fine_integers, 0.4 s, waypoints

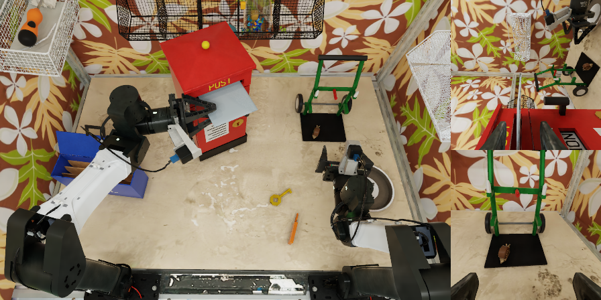R 360 -315 123, 98 -15 -15, -14 -99 8, 92. L 363 53 319, 18 -98 -1, -2 0 -100, 36. Camera -5 10 855, 45 2 -89, 1 -100 -2
35976,-31459,12334,22760,-843,19391,9240,36286,5318,31932,-2097,21394,-21318,3576

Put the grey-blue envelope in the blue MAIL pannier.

35981,-31456,12337,22762,-848,19392,9240,36083,5324,32233,-1809,21288,-21365,3574
